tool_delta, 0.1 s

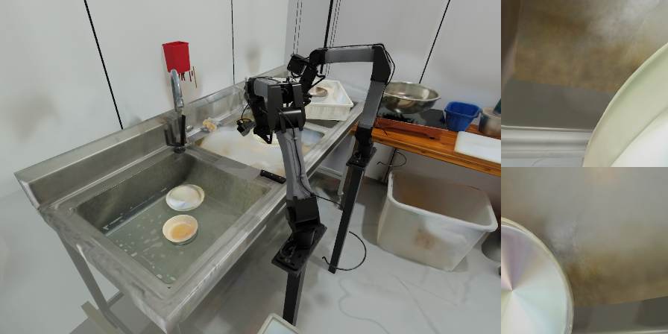R 193 453 1176, -37 93 -3, 75 31 58, 62. L 77 516 985, 29 95 14, 26 -22 94, 6. Camera 707, 0 55 84, 100 0 0

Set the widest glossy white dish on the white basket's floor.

R499500501500500499501 L495537497488505497494
